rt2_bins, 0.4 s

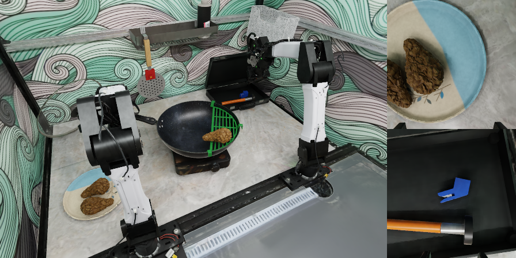R 497 -407 136, 49 -11 -86, -21 -98 1, 36. L 289 340 123, 5 41 -91, 83 -53 -19, 69. Camera -291 292 665, 70 -32 -64, -42 -91 -1

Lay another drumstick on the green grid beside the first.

0 128 128 128 128 128 128 153 121 133 118 138 103 180 64
